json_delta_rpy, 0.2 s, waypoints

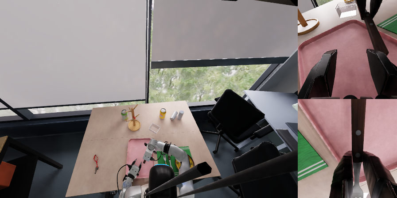R 281 65 80, 3 17 -99, 32 93 17, 13. L 204 137 77, 91 -34 -22, -39 -90 -21, 37. Camera -44 72 1007, 70 1 -71, 5 -100 3

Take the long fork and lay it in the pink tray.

{"right": {"position": {"x": 11.1, "y": 9.8, "z": 8.0}, "rotation": {"roll": 1.6, "pitch": -2.4, "yaw": -3.6}, "grip": 0.00}, "left": {"position": {"x": 2.1, "y": -1.6, "z": -2.8}, "rotation": {"roll": 1.1, "pitch": 0.3, "yaw": -0.8}, "grip": 0.44}}
